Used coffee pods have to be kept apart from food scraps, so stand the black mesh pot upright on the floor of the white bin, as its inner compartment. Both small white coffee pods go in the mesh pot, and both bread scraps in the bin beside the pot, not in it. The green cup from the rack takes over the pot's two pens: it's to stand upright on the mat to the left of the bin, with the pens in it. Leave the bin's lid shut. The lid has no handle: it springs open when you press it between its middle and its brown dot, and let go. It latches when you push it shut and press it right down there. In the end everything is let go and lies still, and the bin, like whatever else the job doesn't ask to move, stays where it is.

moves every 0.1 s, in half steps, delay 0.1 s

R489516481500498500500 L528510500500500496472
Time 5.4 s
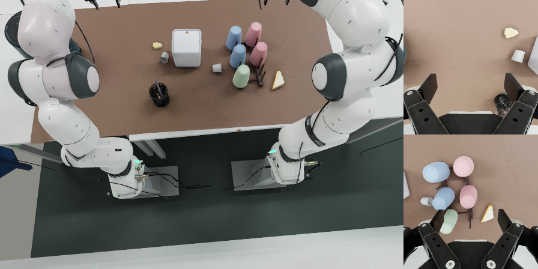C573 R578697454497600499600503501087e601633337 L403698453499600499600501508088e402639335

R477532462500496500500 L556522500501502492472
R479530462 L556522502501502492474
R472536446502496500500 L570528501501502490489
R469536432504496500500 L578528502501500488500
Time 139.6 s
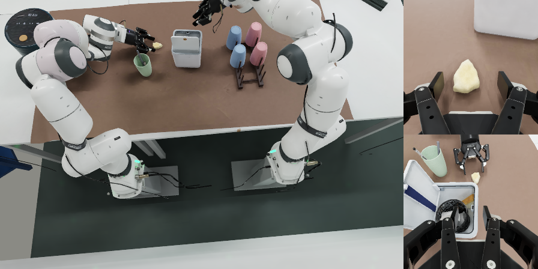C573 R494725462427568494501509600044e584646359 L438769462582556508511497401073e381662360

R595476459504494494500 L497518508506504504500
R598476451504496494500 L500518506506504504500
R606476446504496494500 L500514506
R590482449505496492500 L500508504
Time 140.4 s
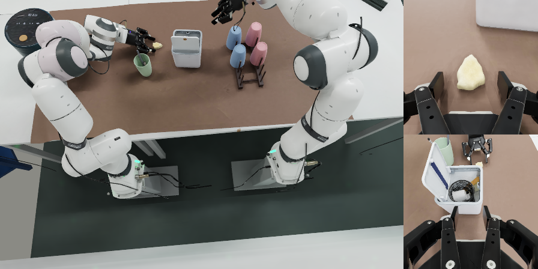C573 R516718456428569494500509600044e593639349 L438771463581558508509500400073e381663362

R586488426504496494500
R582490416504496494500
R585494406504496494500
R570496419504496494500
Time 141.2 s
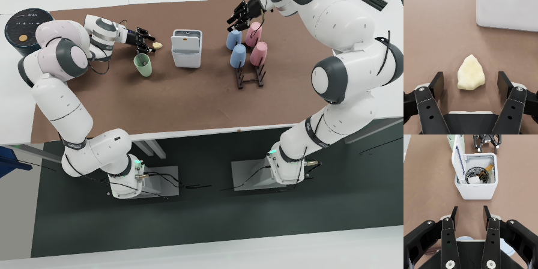C573 R531715442428569494500509600044e601633334 L438771463581558508509500400073e381663362

R543504437504496496500
R538504445504496496500
R538506451506496494500
R536506453506496494500
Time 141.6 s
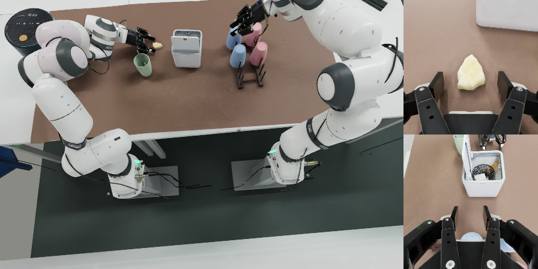C573 R533715437428569494500509600044e603632329 L438771463581558508509500400073e381663362

R536506453506496494500
R535504455506496496500
R535504455506496496500
R533504458504496496500
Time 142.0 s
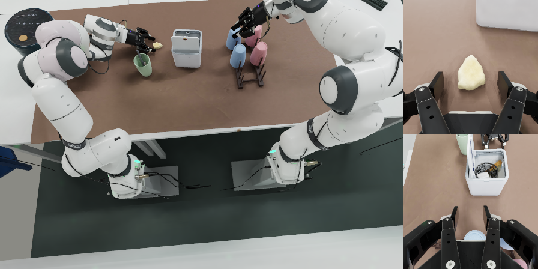C573 R535715434428569494500509600044e604631327 L438771463581558508509500400073e381663362

R531504462504496494500
R527504466504496494500
R524504470504496494500
R524504472504496496500
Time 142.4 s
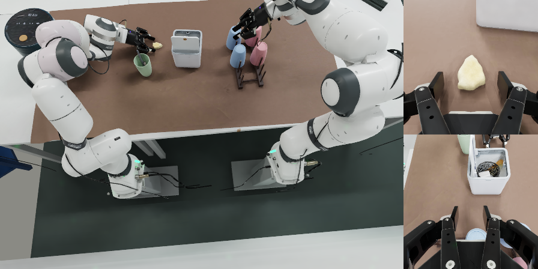C573 R536715433428569494500509600044e605631325 L438771463581558508509500400073e381663361

R524504472504496496500
R520502473504498496500
R515500481
R507498488
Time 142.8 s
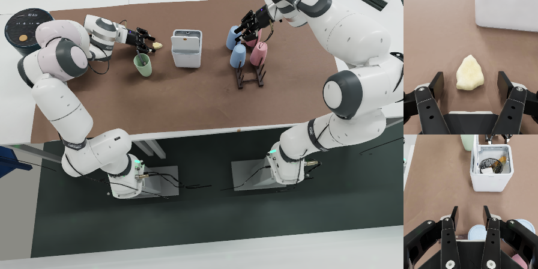C573 R538716430429570493499508600044e606631323 L438771463581558508509500400073e381663361

hold
R500502506
R499506510
R497506510
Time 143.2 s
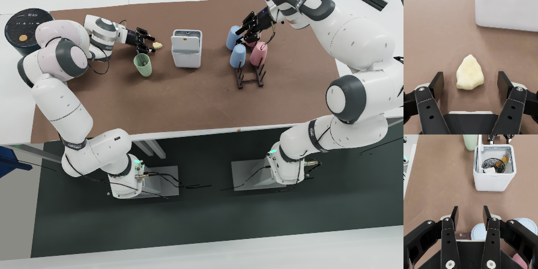C573 R539715429429570494499507600044e607631320 L438771463581558508509500400073e381663361

R497506510
R497506508
R495504508
R496504506
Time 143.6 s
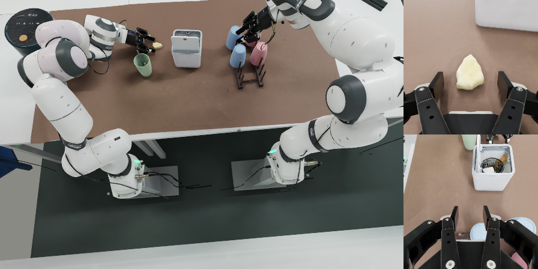C573 R539715429429571495499507600043e607631320 L438771463581558508509500400073e381663361

R496504506
R496504506
R496504506
R496500506
R496498506
R496496504
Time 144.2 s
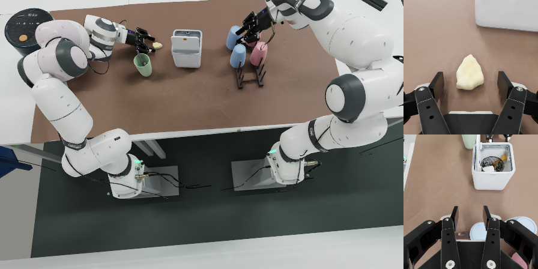C573 R539716430430571494499507600043e606631321 L438771463581558508509500400073e381663361

R496496502
R496498500
hold
hold
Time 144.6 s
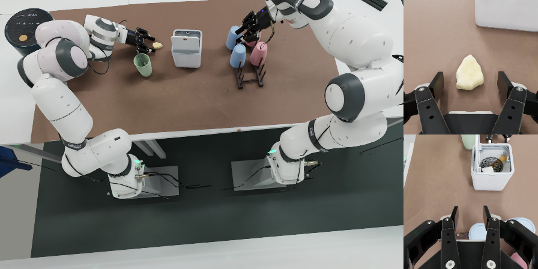C573 R539716430430571494499507600043e606631321 L438771463581558508509500400073e381663361

hold
hold
L502500500498500500460
L502500500498500500460
L500500502500498500460
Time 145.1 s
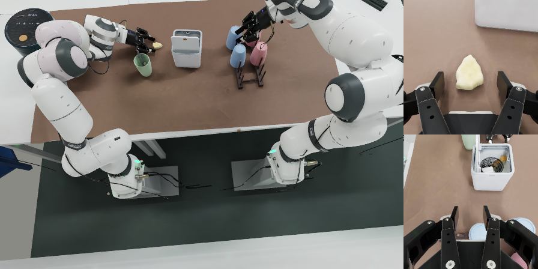C573 R539716430430571494499507600043e606631321 L438771463581558508509500400056e381663361

L500500502500498500460
L500500502500498500460
L500500502500498500469
L500500502500500500472
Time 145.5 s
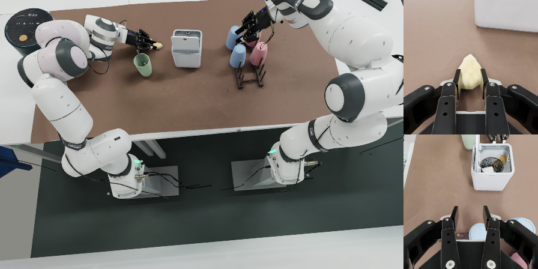C573 R539716430430571494499507600043e606631321 L438771463581558507509500400028e381663361

L500500502500500500472
L500500502500500500472
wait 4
L502472502500498502490
L502446502500498504490
L508416499501498520490
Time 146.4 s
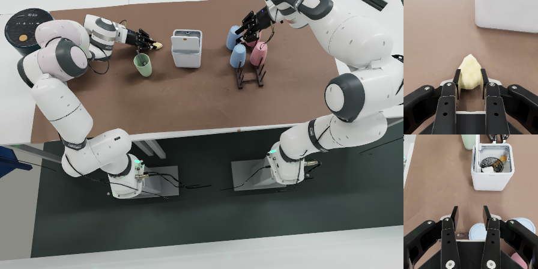C573 R539716430430571494499507600043e606631321 L438769463581558508510499401028e383661360

L515396493501498534490
L519398483500500548490
L524408480502500556490
L520422477504500560490
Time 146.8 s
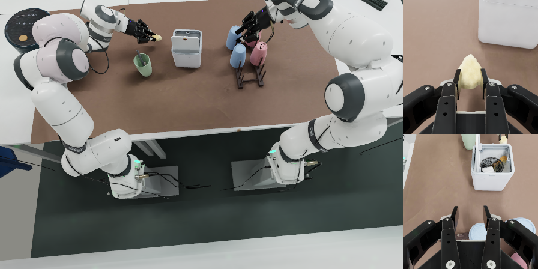C573 R539716430430571494499507600043e606631321 L441753464570571508511501401028e389652353

L513434481504500560490
L509440483502500558490
L509442487502498558490
L511442491502500556490
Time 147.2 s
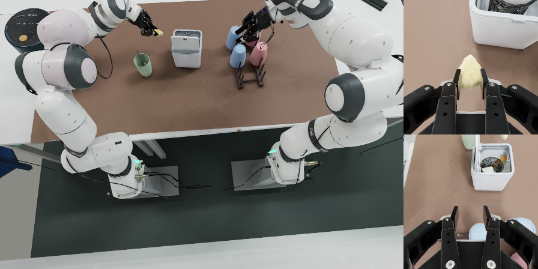C573 R539716430430571494499507600043e606631321 L444742461544589508510504401028e399645344

L517442493502500554490
L521444494500502554490
L524446496498502554490
L530452496496502554490
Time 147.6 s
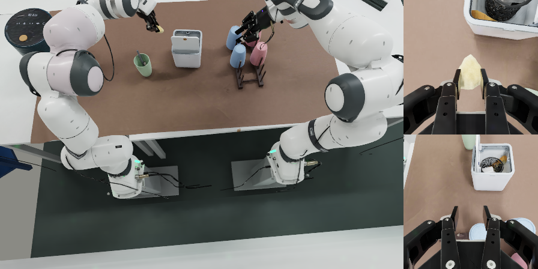C573 R539716430430571494499507600043e606631321 L448733459517598509508508401028e406642340

L534458497496502554490
L542468499496500554490
L550480504496500554490
L560494506496500554490
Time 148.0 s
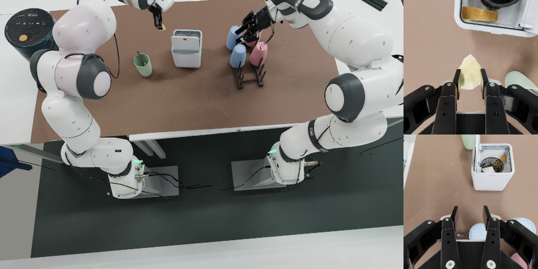C573 R539716430430571494499507600043e606631321 L453725455489599508505508400028e412644342

L566504507494502554490
L572510507494502554490
L570514509494500550490
L555514514495500536490
